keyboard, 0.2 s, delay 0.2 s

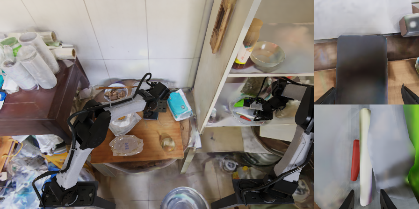R 517 864 485, -19 98 5, 32 1 95, 34. L -32 816 528, 4 86 50, 100 0 -7, 91. Camera 842, -1 84 55, 100 2 0

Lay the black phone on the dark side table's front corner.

R> w1
